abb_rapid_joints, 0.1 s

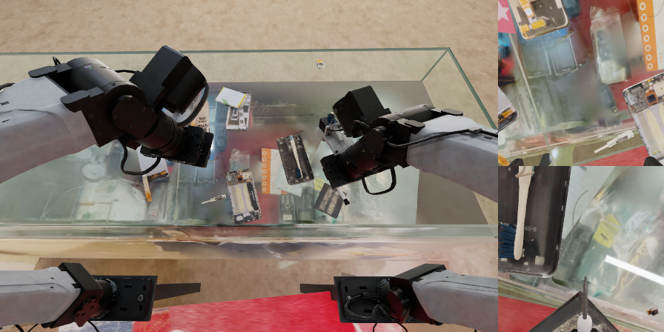R joints 19 83 50 -46 0 0, 257 -209 60, 18 6 -98, 32 -95 0, 7. L joints -37 88 71 -58 -7 -24, 275 116 143, 30 -6 -95, -21 -98 0, 77. Camera 31 -18 559, 45 2 -89, 0 -100 -2
T_ROB_R: MoveAbsJ [19.1,83.1,49.6,-45.8,0.2,0.3], vmax, fine, tool0;
T_ROB_R: g_MoveTo 7.3;
T_ROB_L: MoveAbsJ [-37.4,87.5,71.4,-57.6,-7.4,-24.4], vmax, fine, tool0;
T_ROB_L: g_MoveTo 76.6;

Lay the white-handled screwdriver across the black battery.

T_ROB_R: MoveAbsJ [21.7,80.8,42.9,-41.5,1.4,6.2], vmax, fine, tool0;
T_ROB_R: g_MoveTo 0.1;
T_ROB_L: g_MoveTo 77.7;
